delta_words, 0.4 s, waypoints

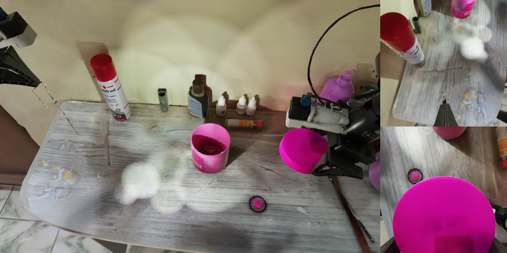R 226 450 253, -35 93 7, 27 3 96, 88. L -324 369 376, 64 77 2, 11 -6 -99, 1. Camera 595, -3 82 57, 100 4 0

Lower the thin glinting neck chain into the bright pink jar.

R right 0 tipaway 0 close 40 L right 5 up 26 near 2 tipaway 3 ccw 1 tipright 3 close 1
